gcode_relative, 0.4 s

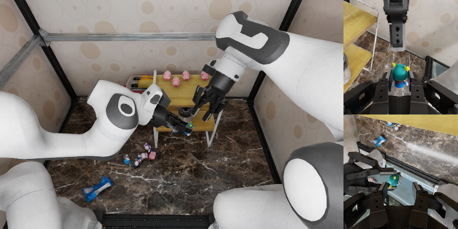R 295 -165 379, -46 48 -75, 8 -82 -57, 44. L 263 -114 347, 8 -81 -59, -89 -32 32, 26. Camera -137 -69 892, 64 1 -77, 2 -100 0

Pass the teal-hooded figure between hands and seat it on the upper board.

T1 G91 G1 X0.0 Y0.0 Z0.0 A0.0 B0.0 C0.0 S43.8
T2 G91 G1 X1.0 Y-5.8 Z-4.5 A-1.1 B0.8 C0.3 S0.1
